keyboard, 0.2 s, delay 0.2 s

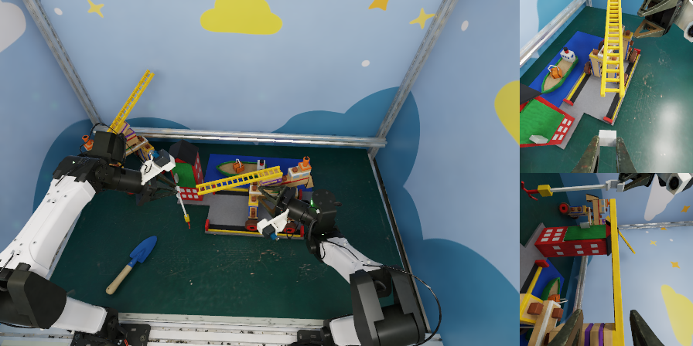R 29 666 456, -87 3 49, -1 -100 4, 42. L -216 629 442, 76 61 24, 33 -3 -94, 15. Camera 901, 3 78 62, 100 -3 0

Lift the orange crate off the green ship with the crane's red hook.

L> x15
